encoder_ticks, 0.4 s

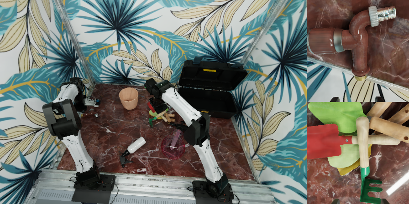R joints 41 137 143 -86 11 94, 392 -1 149, 24 -1 -97, -78 -59 -19, 42. L joints 23 118 99 -60 -8 96, 397 495 90, 10 20 -97, -95 -28 -16, 38. Camera -101 20 817, 64 1 -77, 6 -100 3
2520,3601,3680,1070,2168,3120,42,2307,3389,3172,1364,1960,3140,38

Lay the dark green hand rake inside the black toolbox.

2504,3639,3670,1077,2145,3070,42,2307,3389,3174,1364,1962,3140,38
